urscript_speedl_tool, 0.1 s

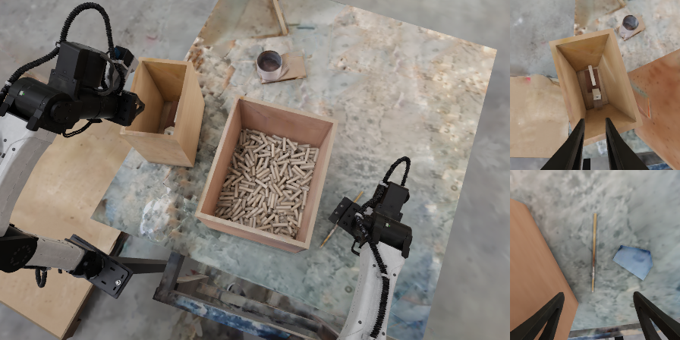R 253 825 104, 6 98 20, 79 7 -60, 93. L -274 660 353, 25 86 44, 92 -8 -38, 28. Camera 942, 0 96 29, 100 0 0

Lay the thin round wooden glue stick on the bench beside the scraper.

halt
